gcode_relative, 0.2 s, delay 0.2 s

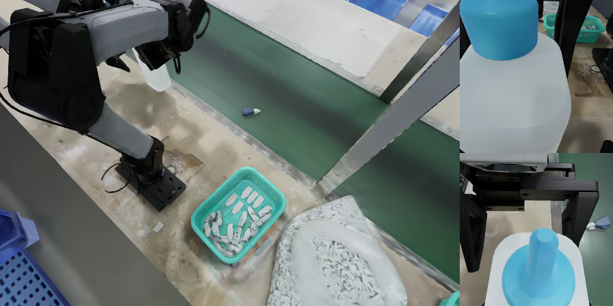R 222 -36 174, -1 78 -63, 100 0 -1, 57. L 206 11 135, 1 -96 -29, -100 -1 2, 95. Camera -54 -553 645, 34 29 -89, 65 -76 0

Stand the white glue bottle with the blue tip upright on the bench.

T1 G91 G1 X-0.1 Y0.5 Z-0.3 A0.0 B0.0 C0.0 S44.8
T2 G91 G1 X-0.2 Y-0.3 Z-0.4
